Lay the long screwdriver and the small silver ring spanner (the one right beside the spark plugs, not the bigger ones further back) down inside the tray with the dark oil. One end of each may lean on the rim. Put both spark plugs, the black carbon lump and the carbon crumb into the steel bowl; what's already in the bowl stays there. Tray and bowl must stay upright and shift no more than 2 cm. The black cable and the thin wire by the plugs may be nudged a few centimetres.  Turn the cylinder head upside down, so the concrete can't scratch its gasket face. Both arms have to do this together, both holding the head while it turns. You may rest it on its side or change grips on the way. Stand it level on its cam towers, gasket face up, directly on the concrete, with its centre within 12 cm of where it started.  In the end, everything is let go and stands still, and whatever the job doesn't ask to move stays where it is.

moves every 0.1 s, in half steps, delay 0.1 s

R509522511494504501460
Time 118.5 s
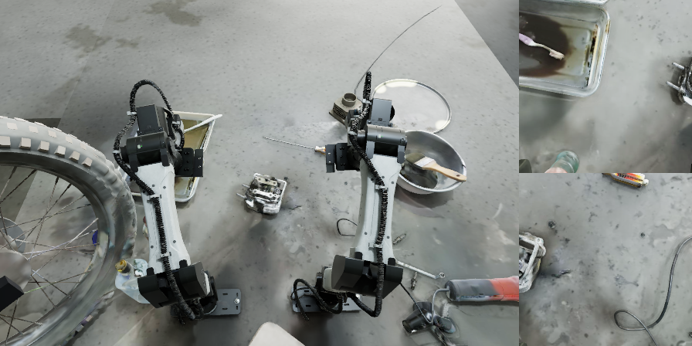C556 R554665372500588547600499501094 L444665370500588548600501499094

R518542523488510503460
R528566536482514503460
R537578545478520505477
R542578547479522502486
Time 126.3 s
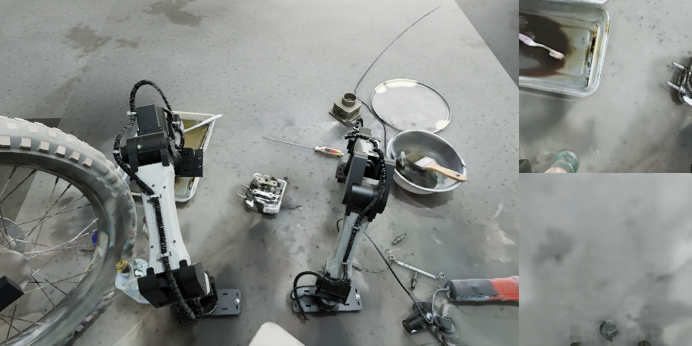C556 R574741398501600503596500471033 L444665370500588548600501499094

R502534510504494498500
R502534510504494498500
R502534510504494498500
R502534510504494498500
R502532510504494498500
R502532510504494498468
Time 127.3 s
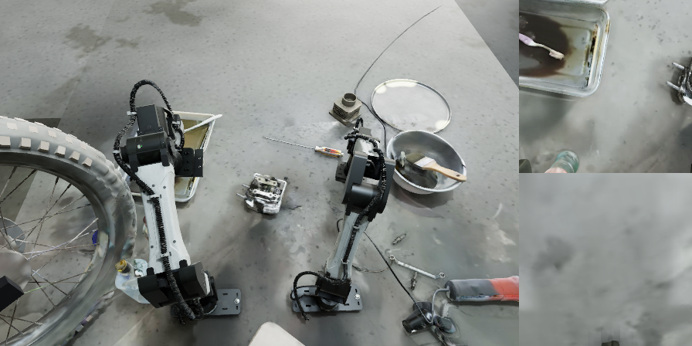C556 R575741398502600505596500470000 L444665370500588548600501499094

hold
hold
hold
hold
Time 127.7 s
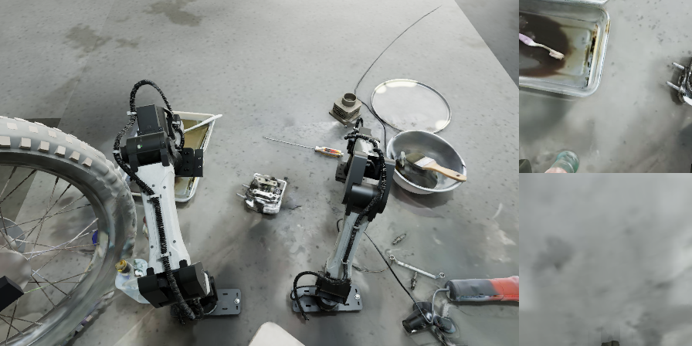C556 R575741398502600505596500470000 L444665370500588548600501499094

hold
hold
hold
R501500502502500499532
R501500502502500499532
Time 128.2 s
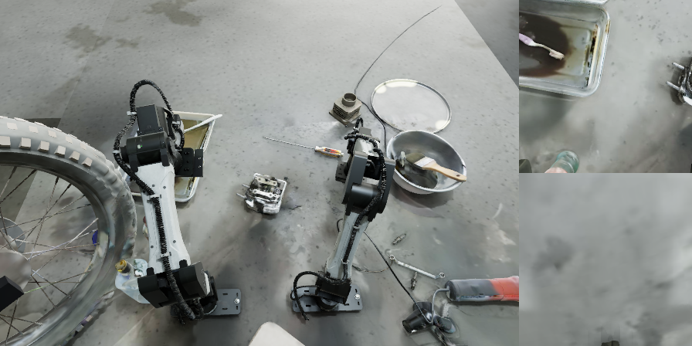C556 R575741398503600504595499470010 L444665370500588548600501499094

R497500503503500501522
R489502505
R489502505
R489502505
R488480503
R488458503
R486424504
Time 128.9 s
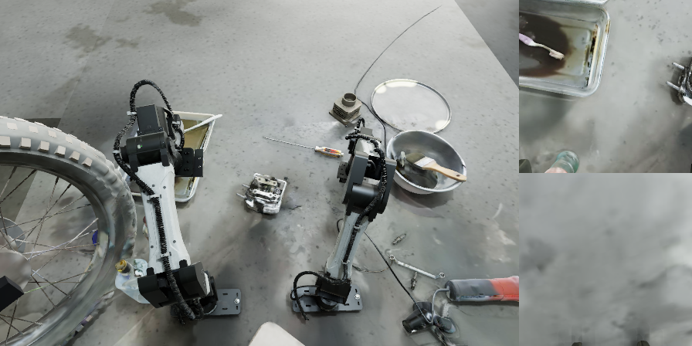C556 R576741398504600504595498470032 L444665370500588548600501499094

R487390506505498502500
R487384506508498503500
R487386499508498503500
R484408494508498503500
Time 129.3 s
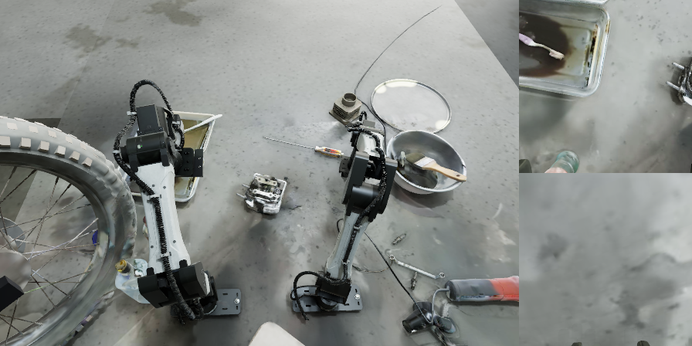C556 R577732399503600503595498470032 L444665370500588548600501499094

R483426496508498503500
R483442496508498503500
R486446502510498502500
R487446506512498502500
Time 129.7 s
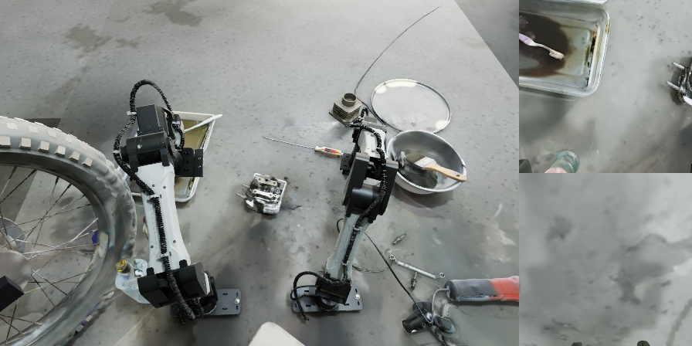C556 R576729397503600501595498470032 L444665370500588548600501499094

R488446507513498501500
R489446509513498501500
R489446509513498501500
R489446509513498501500
R489446509513498501500
R489446509513498501500
R489450509513498501500
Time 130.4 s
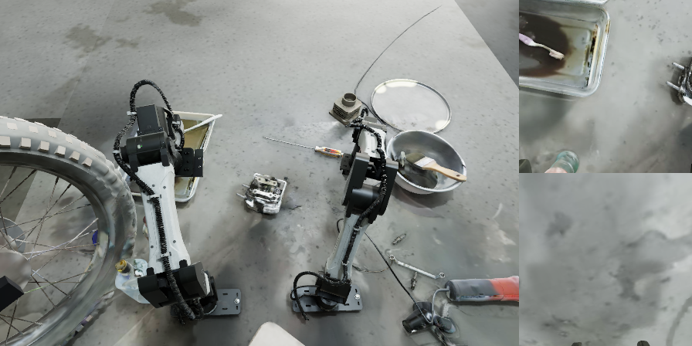C556 R576727397503600502595498470032 L444665370500588548600501499094

R491462508512500502500
R493482505
R492498501
R494502501
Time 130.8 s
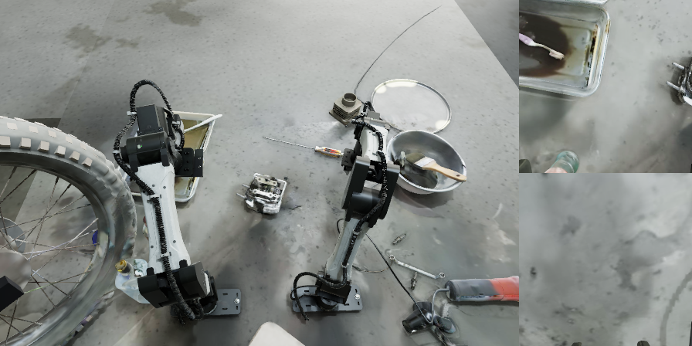C556 R576722398504600506595499469032 L444665370500588548600501499094

R494502502
R494502502
R494502502
R494502502
R494502502
R494502502
R496502502
hold
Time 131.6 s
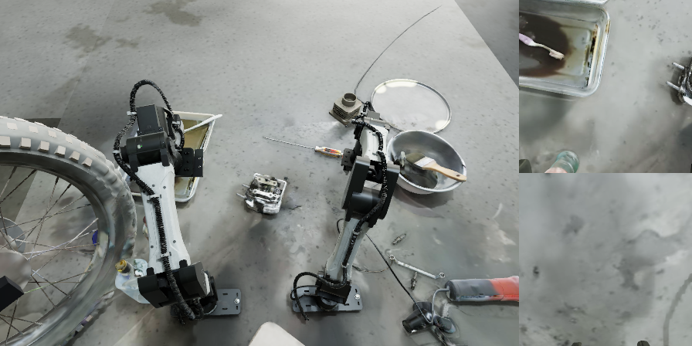C556 R576722398502600507595500469032 L444665370500588548600501499094

hold
hold
hold
R500500500
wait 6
R504496524509500496500
R507492547521498493500
R511488576533498490500
R515484600542496486500
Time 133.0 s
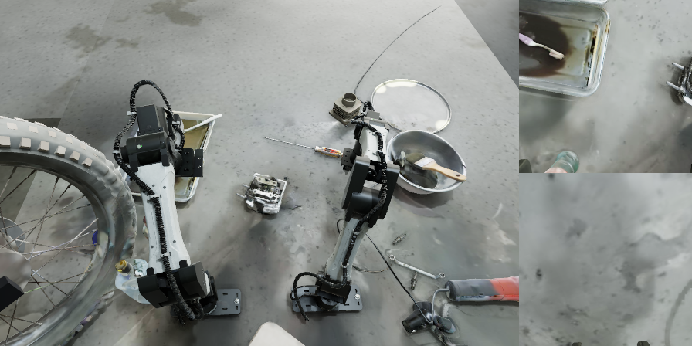C556 R576722401503599511595500470032 L444665370500588548600501499094

R513484590538496488500
R514484598542496486500
R517484606546498487500
R517488595540498487500
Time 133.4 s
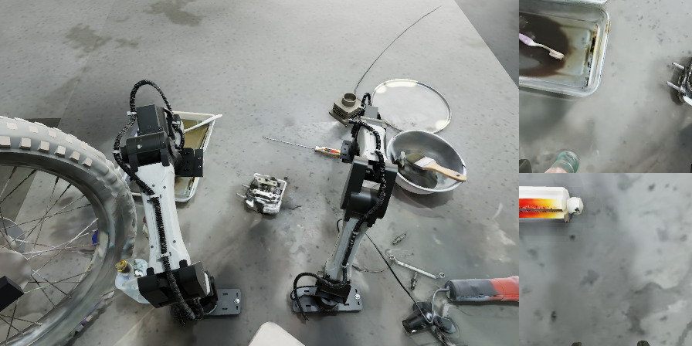C556 R577720411508596525596500471032 L444665370500588548600501499094

R517496600540498487500
R516504604540498487500
R516510598536498489500
R516522604536498489500
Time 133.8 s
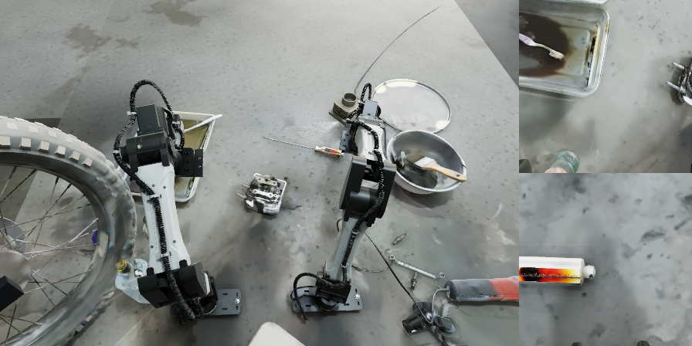C556 R578716424513588545596500473032 L444665370500588548600501499094

R518530608536498489500
R517528610537498490500
R518526617541498489500
R520518622546498487500
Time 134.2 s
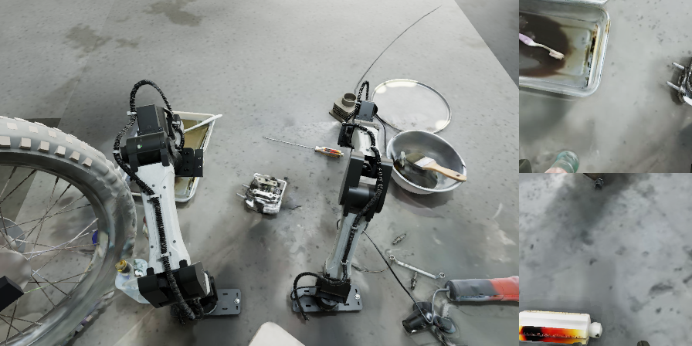C556 R580720434515583554596500474032 L444665370500588548600501499094

R520510611545498487500
R518518597535500491500
R517524584527500493500
R515528576519500494500
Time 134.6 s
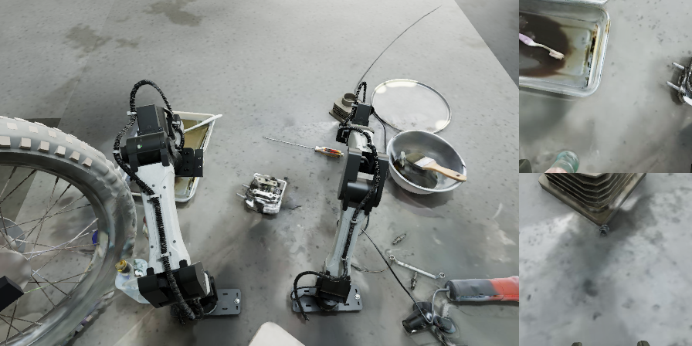C556 R582723447517573566597500474032 L444665370500588548600501499094

R512534562515500496500
R509532551512500497500
R507530543510500498500
R507526541510500498500
